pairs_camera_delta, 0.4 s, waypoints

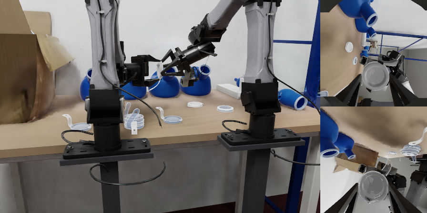R 9 -136 920, -90 43 5, 21 53 -82, 62. L -11 -131 913, 78 -13 61, -3 -98 -17, 62. Camera 276, 0 -96 -26

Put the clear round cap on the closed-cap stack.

R: position x=+1 y=-1 z=+1 rotation rx=+0.0 ry=-0.7 rz=+0.4 grip=-12 | L: position x=+0 y=-1 z=+0 rotation rx=+0.7 ry=+0.3 rz=-0.1 grip=+28
